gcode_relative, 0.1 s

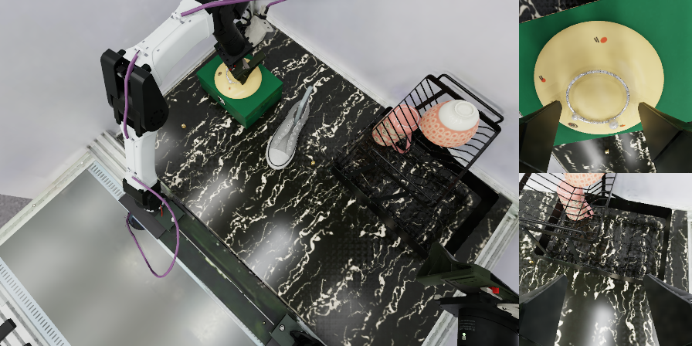R 335 -285 346, 92 19 -34, 20 -98 -2, 84. L 461 369 127, 32 -10 -94, -30 -95 0, 83. Camera 149 -5 763, 18 16 -97, 67 -74 0

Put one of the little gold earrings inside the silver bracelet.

T2 G91 G1 X0.1 Y-0.2 Z0.3 A0.0 B0.0 C0.0 S83.3
